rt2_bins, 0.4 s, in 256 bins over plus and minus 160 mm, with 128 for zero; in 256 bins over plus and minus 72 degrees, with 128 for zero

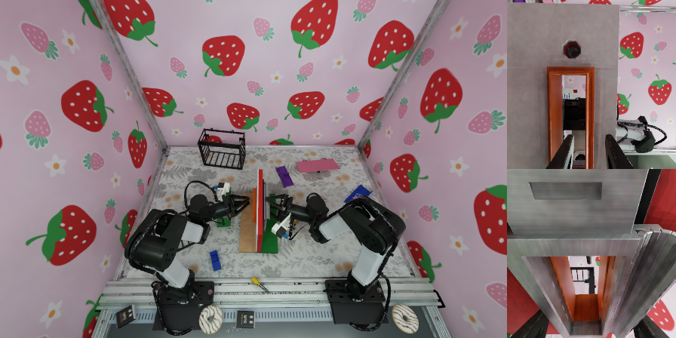R 280 1 158, 30 95 0, 0 0 100, 72. L 286 85 173, 35 -94 -1, 0 -1 100, 28. Camera -117 65 878, 62 -1 -78, -1 -100 0

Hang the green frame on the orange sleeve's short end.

0 128 128 128 128 128 128 169 140 145 122 146 130 143 179
